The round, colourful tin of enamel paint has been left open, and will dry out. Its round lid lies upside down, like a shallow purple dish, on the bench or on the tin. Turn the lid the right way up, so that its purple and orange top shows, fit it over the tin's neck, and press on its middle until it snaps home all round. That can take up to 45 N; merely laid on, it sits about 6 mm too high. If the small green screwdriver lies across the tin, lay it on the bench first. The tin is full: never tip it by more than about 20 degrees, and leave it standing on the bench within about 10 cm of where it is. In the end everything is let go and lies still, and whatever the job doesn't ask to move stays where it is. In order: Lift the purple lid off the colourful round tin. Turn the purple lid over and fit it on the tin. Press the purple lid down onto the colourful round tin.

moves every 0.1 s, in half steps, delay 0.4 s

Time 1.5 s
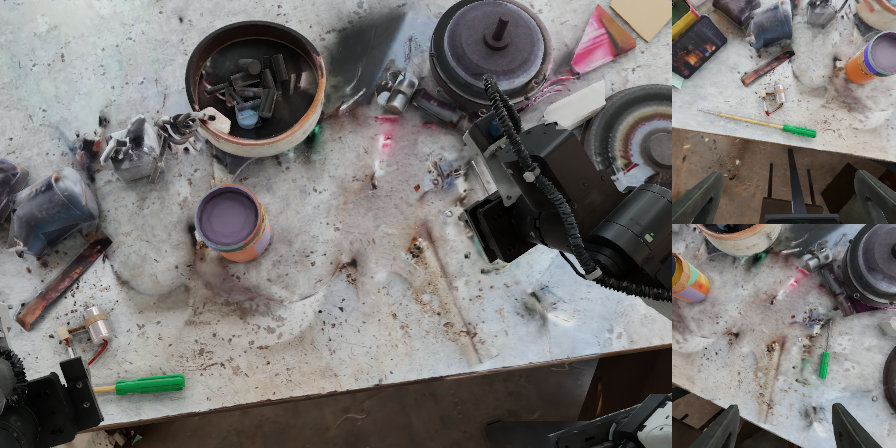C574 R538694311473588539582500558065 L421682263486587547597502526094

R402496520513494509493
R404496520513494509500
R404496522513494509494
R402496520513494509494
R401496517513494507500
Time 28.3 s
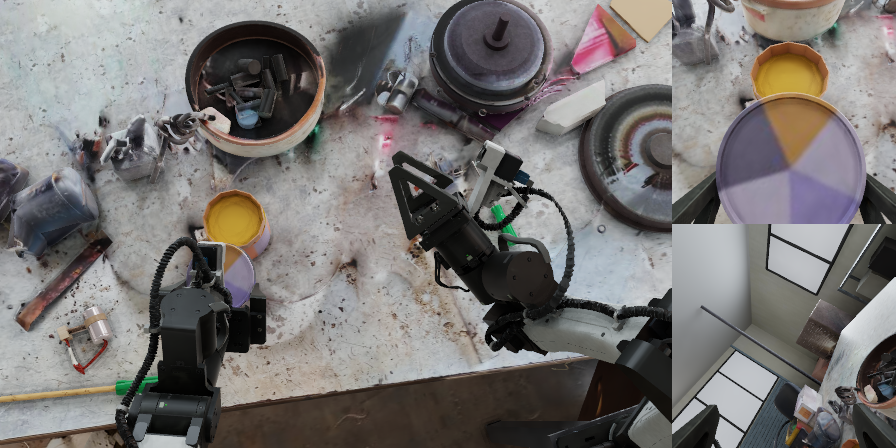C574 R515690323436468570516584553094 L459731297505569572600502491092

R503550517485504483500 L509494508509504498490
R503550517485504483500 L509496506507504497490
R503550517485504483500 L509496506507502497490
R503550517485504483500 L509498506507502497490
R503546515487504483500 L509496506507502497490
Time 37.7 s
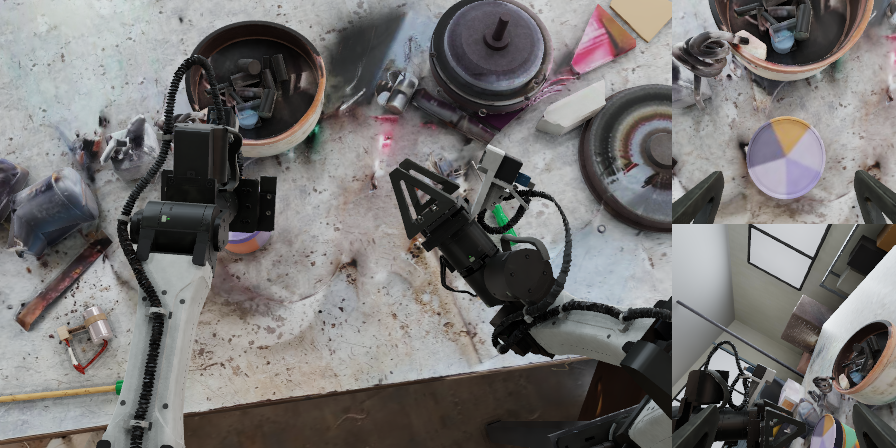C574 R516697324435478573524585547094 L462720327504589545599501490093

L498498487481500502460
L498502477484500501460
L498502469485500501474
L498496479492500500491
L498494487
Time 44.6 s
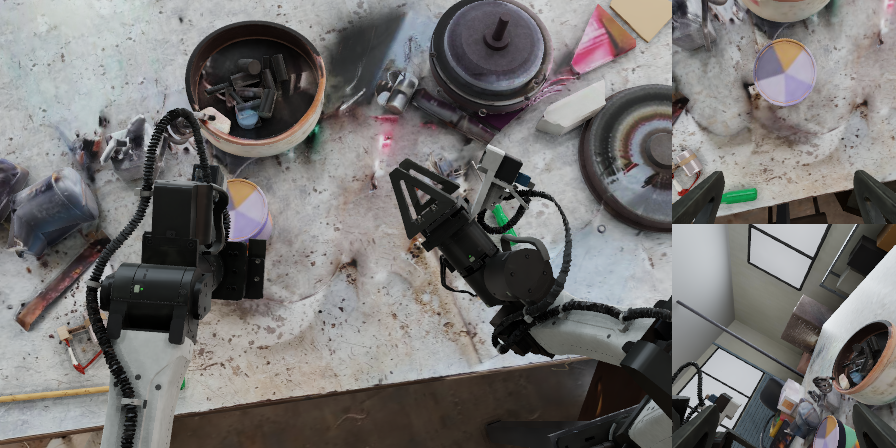C574 R516697324435478573524585547094 L461709302504592539599500489093

L500488512514498501500
L500488512512498500500
L500486512512498500500
L500486512512498500500
L500484512512498500500
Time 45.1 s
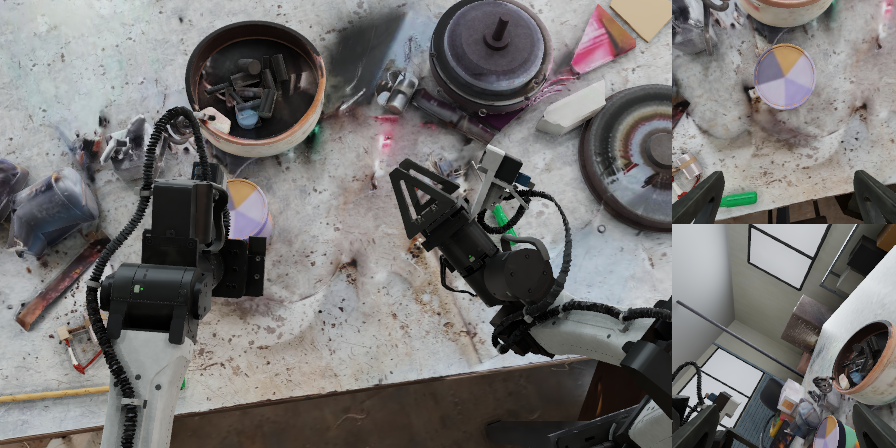C574 R516697324435478573524585547094 L461709303504592540599500489093

L500484512512498500500
L500484512512498500500
L500484512512498500500
L500484512512498500500
L500486510512498500500
L499488506510498500500
L500488502508500502500
L500490502
L500490500
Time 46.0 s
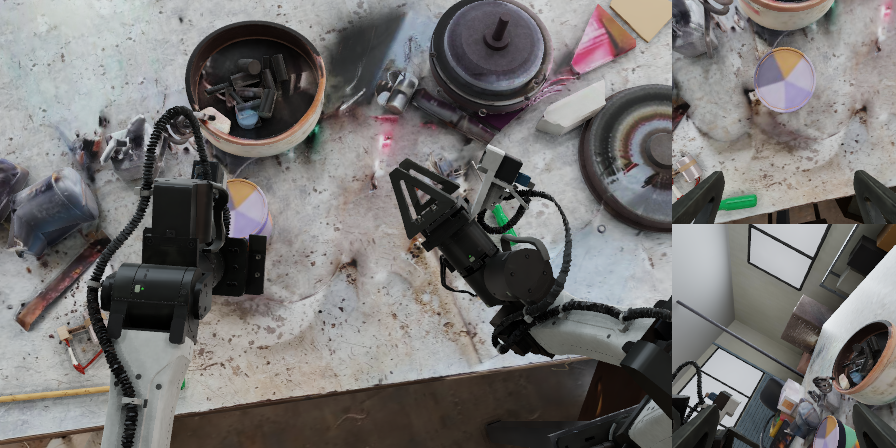C574 R516697324435478573524585547094 L461709304504591541599500489093

L500492498
L500492498
L500492498
L500492498
L500492498
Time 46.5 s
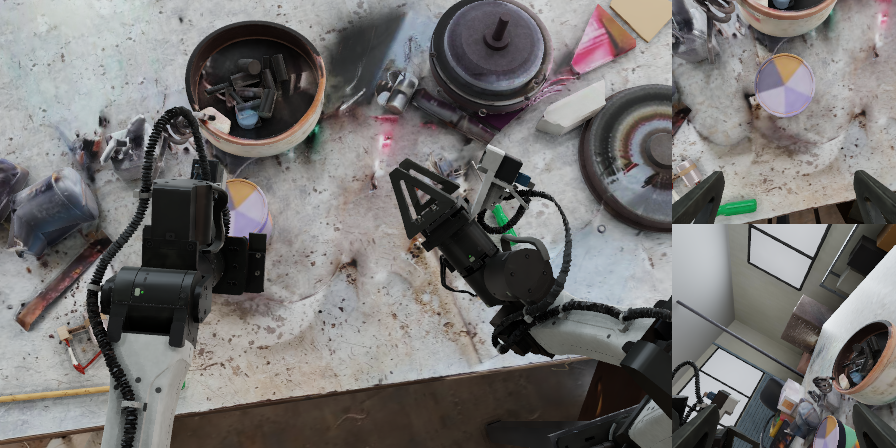C574 R516697324435478573524585547094 L461709304505590543599500489093

L500492500
L498494500
hold
hold
hold
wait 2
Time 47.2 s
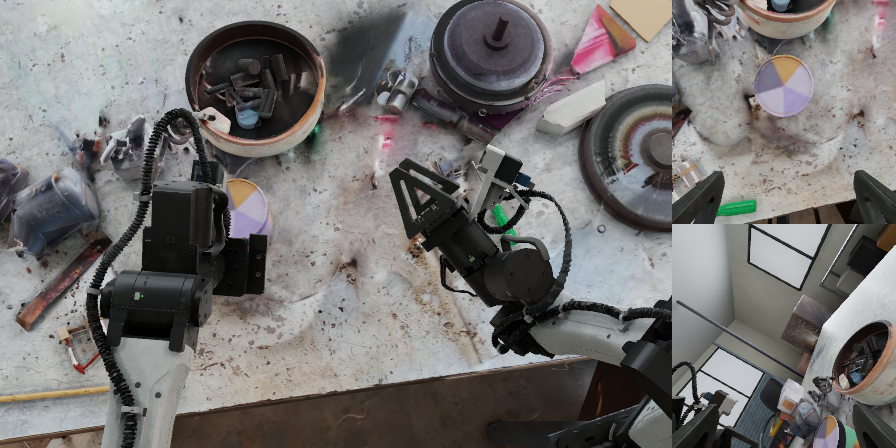C574 R516697324435478573524585547094 L461708304505589545599500489093

hold
hold
hold
hold
hold
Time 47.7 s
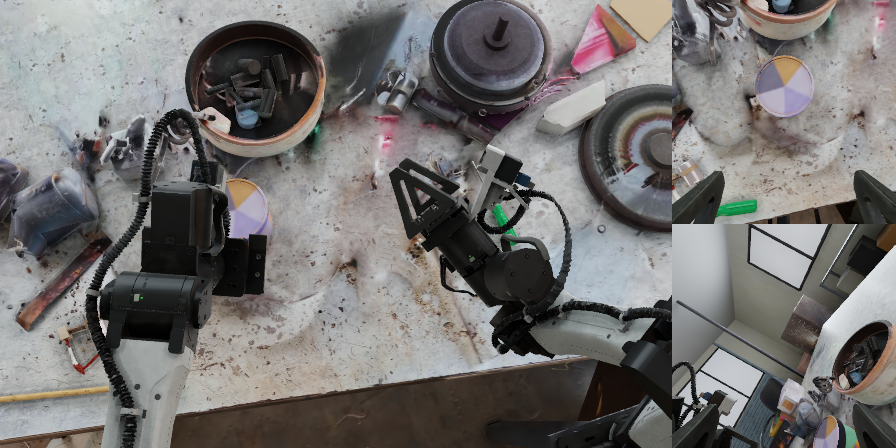C574 R516697324435478573524585547094 L461708304504589545599500489093

done
